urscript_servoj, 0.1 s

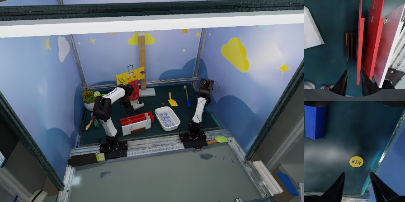R joints -34 110 79 -60 1 -44, 292 -495 58, 0 -1 -100, 18 -98 1, 60. L joints -31 80 67 -70 5 46, 211 161 144, 7 -14 -99, -97 -23 -4, 31. Camera -795 143 1051, 77 -12 -62, -15 -99 0
servoj([-0.5854, 1.9198, 1.3819, -1.0385, 0.0113, -0.7756]) # right
rq_move(91) # right
servoj([-0.5363, 1.3937, 1.1656, -1.2266, 0.0843, 0.8059]) # left
rq_move(170) # left

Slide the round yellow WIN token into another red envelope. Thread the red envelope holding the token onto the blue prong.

servoj([-0.5873, 1.9199, 1.3837, -1.0442, 0.0105, -0.7793]) # right
rq_move(90) # right
servoj([-0.5828, 1.4114, 1.1582, -1.2353, 0.0587, 0.7697]) # left
rq_move(169) # left
